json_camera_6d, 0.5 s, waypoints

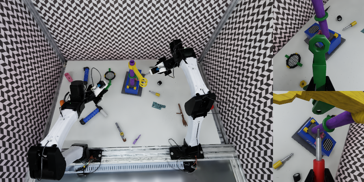R 105 -120 863, -68 24 69, -41 -91 -8, 15. L -187 -7 851, 60 -32 73, 59 79 -14, 14. Camera 943, 2 -49 -87
{"right": {"position": [0.105, -0.120, 0.863], "rotation": [-0.609, 0.335, -0.719, -0.406, -0.910, -0.080], "gripper": 0.015}, "left": {"position": [-0.187, -0.007, 0.851], "rotation": [0.538, -0.520, -0.664, 0.593, 0.793, -0.141], "gripper": 0.014}}

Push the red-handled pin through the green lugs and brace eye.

{"right": {"position": [0.105, -0.120, 0.863], "rotation": [-0.608, 0.335, -0.720, -0.406, -0.910, -0.080], "gripper": 0.000}, "left": {"position": [-0.036, -0.008, 0.880], "rotation": [0.420, -0.031, -0.907, 0.341, 0.932, 0.126], "gripper": 0.000}}
